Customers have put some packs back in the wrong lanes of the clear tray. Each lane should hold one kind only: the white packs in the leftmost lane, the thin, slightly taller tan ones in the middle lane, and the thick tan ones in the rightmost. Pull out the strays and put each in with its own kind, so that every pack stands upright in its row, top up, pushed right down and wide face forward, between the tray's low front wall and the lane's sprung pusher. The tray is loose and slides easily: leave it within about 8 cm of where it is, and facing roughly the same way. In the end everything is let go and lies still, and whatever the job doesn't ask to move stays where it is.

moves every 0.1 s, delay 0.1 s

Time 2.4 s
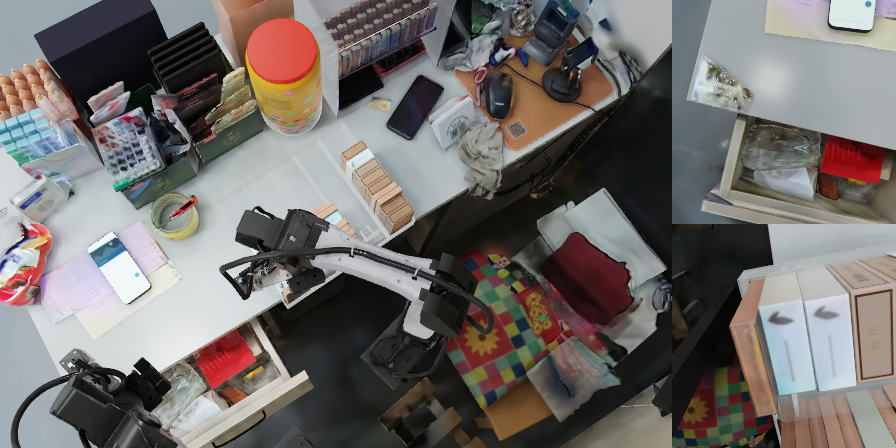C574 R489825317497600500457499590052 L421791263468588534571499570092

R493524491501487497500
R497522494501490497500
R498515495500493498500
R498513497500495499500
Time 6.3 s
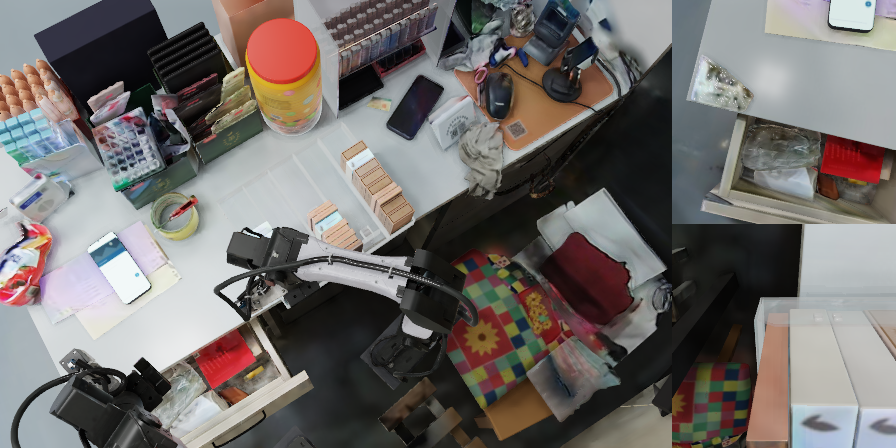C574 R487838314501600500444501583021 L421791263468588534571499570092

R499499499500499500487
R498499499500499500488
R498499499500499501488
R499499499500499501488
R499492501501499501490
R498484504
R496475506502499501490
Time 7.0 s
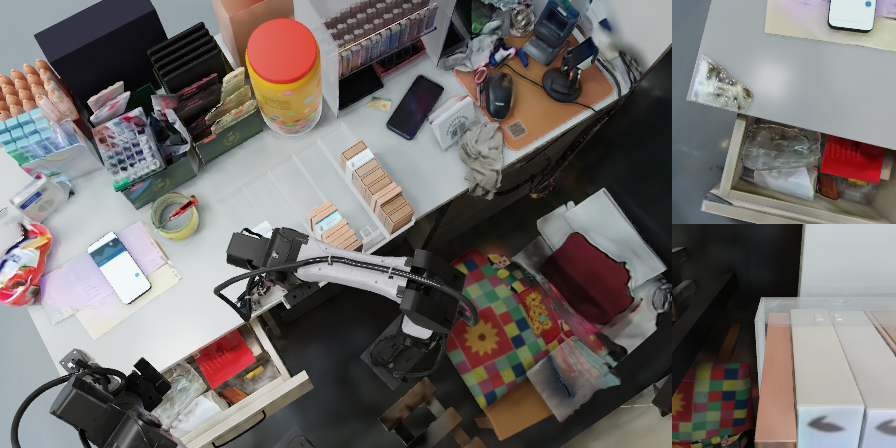C574 R487837314502600500444501583012 L421791263468588534571499570092

R495468507501500500490
R495473507
R494480506
R495488503501500503490
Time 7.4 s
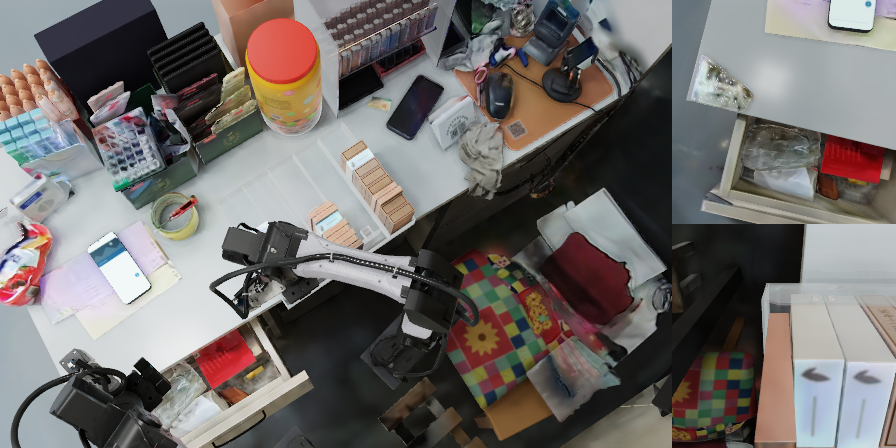C574 R488829314504600499443503582012 L421791263468588534571499570092

R495492501501500504490
R496493501501500504490
R496494502501501503490
R496494502501501503490
R496493502501501503490
R496493502501501504490
R496493502501501504490
R496493502501501503490
R496493502501501503490
R496493503501501504490
R496493503501501504490
R496493502501501503490
R496494503501501503490
R496493503501501503490
R496493503501501503490
R496493503501501504490
R496493503501501504490
R496493503501501503490
R497494503501501503490
R496493503501501503490
R496493503501501503490
R496493503501501503490
R496494503501501503490
R496493503501501503490
R496494503501501503490
R496494503501501503490
R501492498502501504490
R506491492503501504490
R512491485505501505490
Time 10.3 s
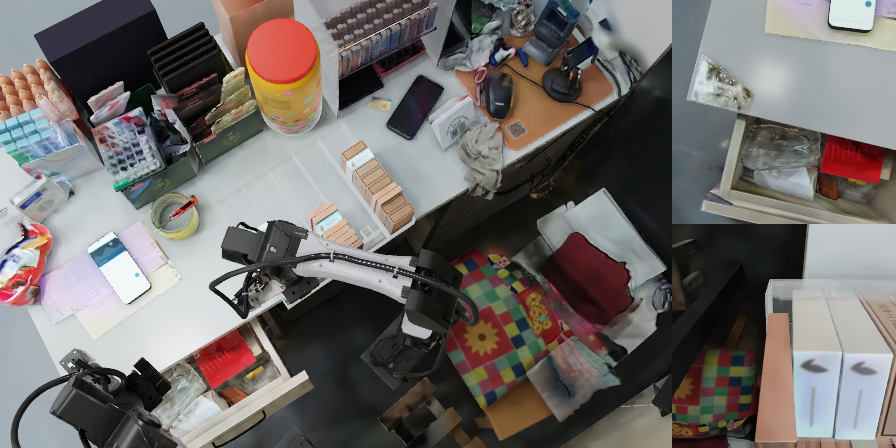C574 R488828313503600499443502582012 L421791263468588534571499570092

R517493480505501505490
R527495486503503505490
R536495494500504504490
R530496499499503503490
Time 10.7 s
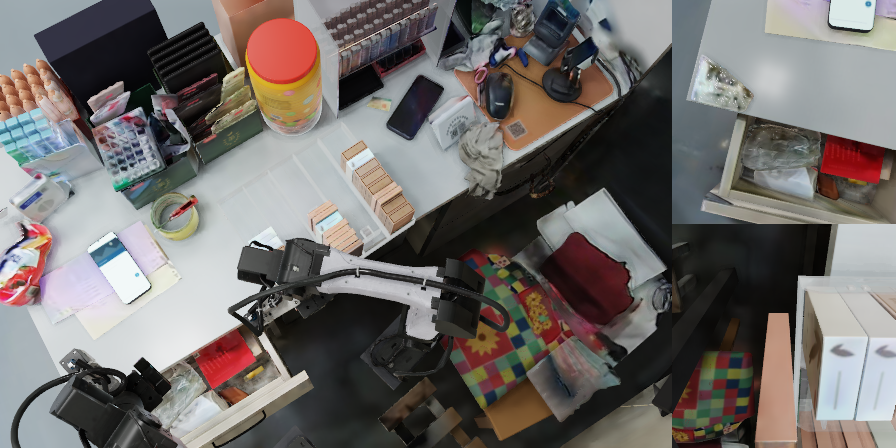C574 R494826308498600503442496581012 L421791263468588534571499570092

R530498509496502506490
R531503518494501508490
R526503514494499508490
R524502511492495510490
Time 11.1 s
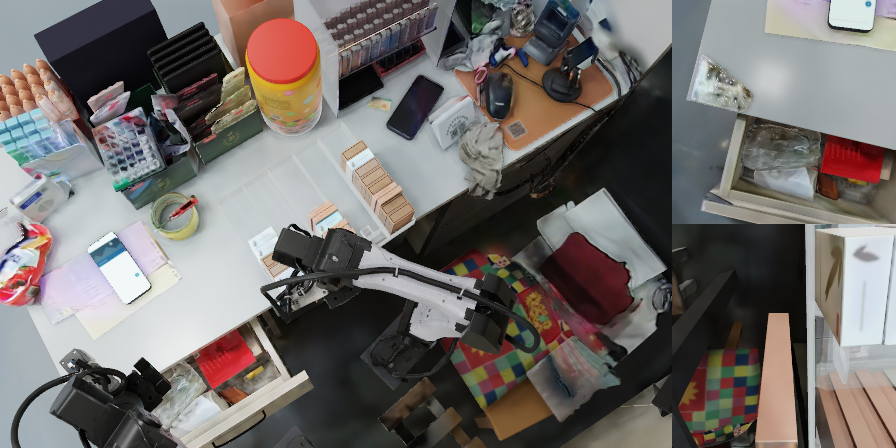C574 R505824312493600502447494585012 L421791263468588534571499570092

R527503512491494511490
R523503509492494510490
R523503509492492509490
R525505512492492508490
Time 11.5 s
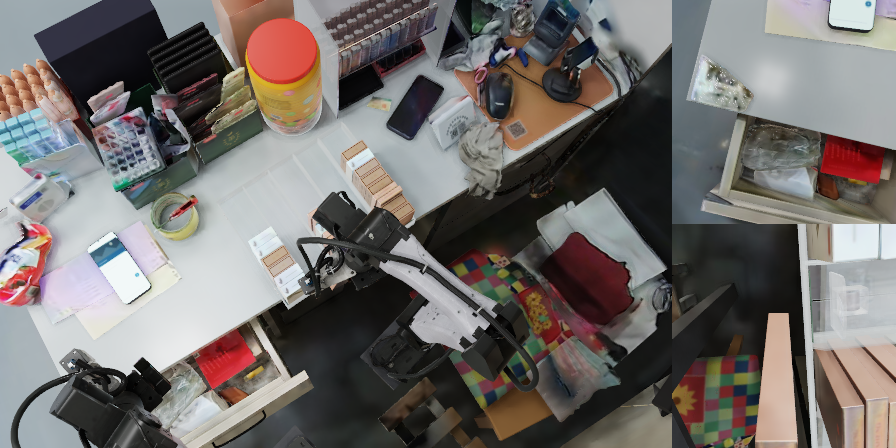C574 R514825319484599497450495587012 L421791263468588534571499570092

R521505510493492506490
R506503515496491506490
R494502520498492505490
R491499523499495505490
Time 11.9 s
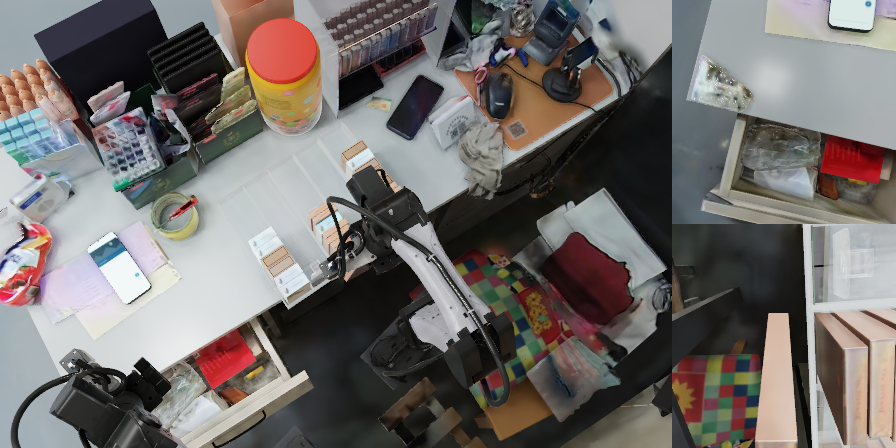C574 R521826325482598491448498585012 L421791263468588534571499570092

R486495523501497505490
R485494519501498505490
R486495516501499504490
R487496513501499504490
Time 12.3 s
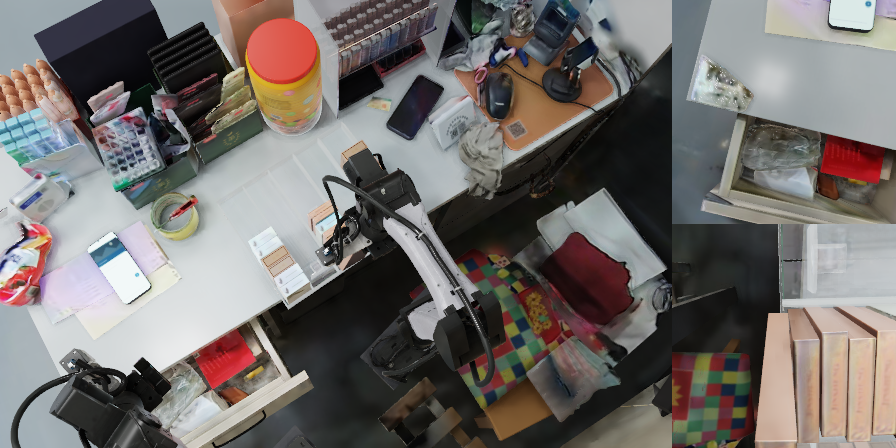C574 R519827331481598489445499583012 L421791263468588534571499570092

R488495512501500505490
R487494513502500505490
R487494514502500505490
R486494515503500505490
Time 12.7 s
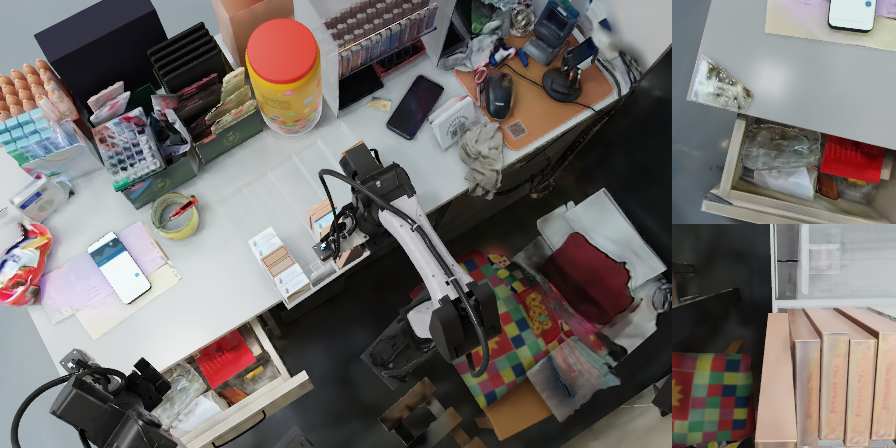C574 R518828333482598487445501583012 L421791263468588534571499570092

R486494515503500505490
R487494512503500505490
R489494509503500505490
R490493508503500505490
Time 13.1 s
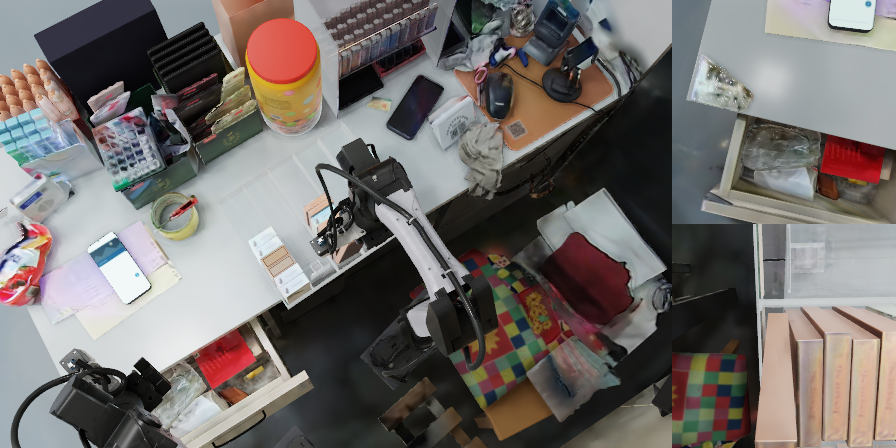C574 R517828335482598488445500583012 L421791263468588534571499570092

R490493508503500505490
R490493508503500505490
R490493508503500505490
R490493507503500505490
R491495505501500504490
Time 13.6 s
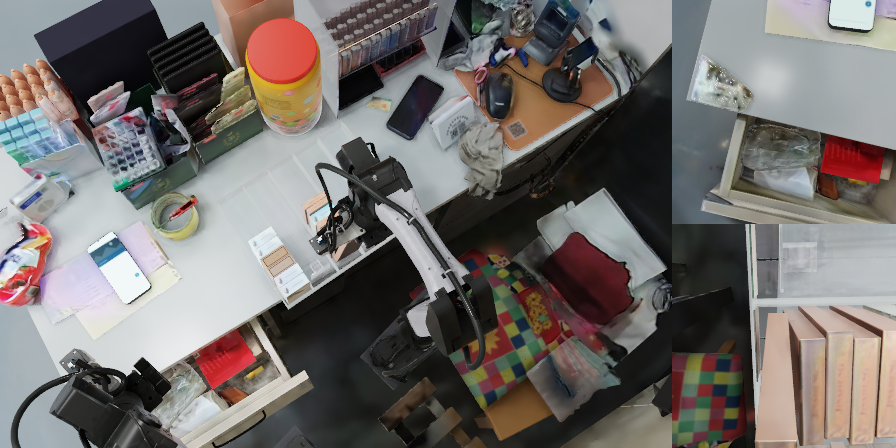C574 R516827336481598489445498583012 L421791263468588534571499570092

R494497502500500503490
R495498501
R495498500
R495498500
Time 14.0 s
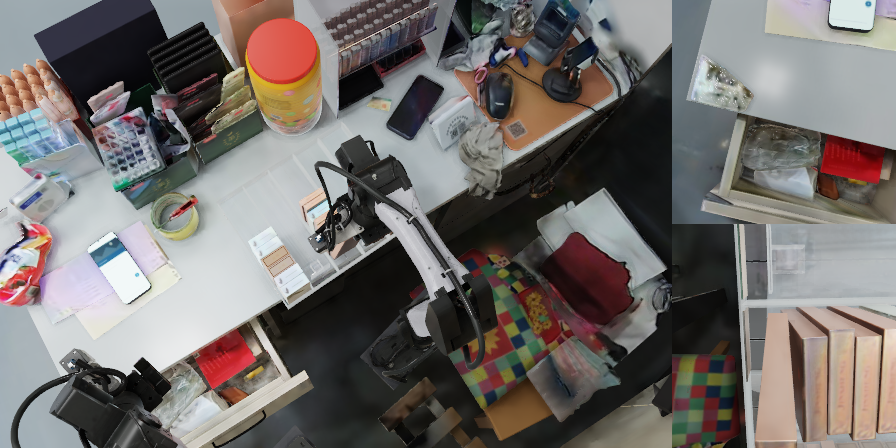C574 R515827337480597490445497583012 L421791263468588534571499570092

R495501499
R495503499
R496506498
R498509495
R499512493
